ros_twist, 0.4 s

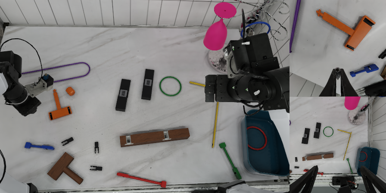R 278 -251 301, 43 -3 -90, -1 -100 2, 92. L 316 349 71, 0 0 -100, -66 -75 0, 10. Camera 0 11 849, 42 -7 -90, -3 -100 6

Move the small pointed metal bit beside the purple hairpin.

right_twist: {linear: {x: 0.000, y: 0.000, z: 0.000}, angular: {x: 0.00, y: 0.00, z: 0.00}}
right_gripper: {position: 0.092}
left_twist: {linear: {x: 0.031, y: 0.101, z: -0.022}, angular: {x: 0.01, y: 0.01, z: -0.71}}
left_gripper: {position: 0.000}
